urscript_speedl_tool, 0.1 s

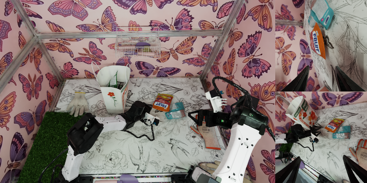R 267 584 340, -53 62 58, 85 42 32, 94. L 74 821 509, 59 52 62, -31 86 -42, 59. Camera 898, 0 78 63, 100 0 0

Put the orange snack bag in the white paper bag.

speedl(in_tool([0.000, 0.000, 0.000, 0.00, 0.00, 0.00]), a=5) # right
rq_move(0) # right
speedl(in_tool([-0.003, 0.021, 0.029, 0.04, 0.01, 0.08]), a=5) # left
rq_move(93) # left
